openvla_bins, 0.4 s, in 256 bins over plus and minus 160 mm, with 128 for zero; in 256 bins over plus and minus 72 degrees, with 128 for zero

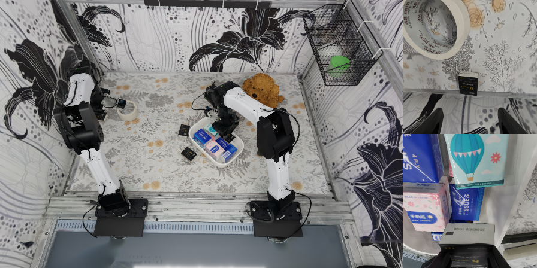R 109 3 967, 12 62 78, 72 -59 35, 38. L -445 -118 1006, -14 36 92, -13 92 -37, 63. Camera 940, 1 -50 -86

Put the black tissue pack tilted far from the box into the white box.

128 127 128 129 128 128 87 105 136 157 129 126 123 178
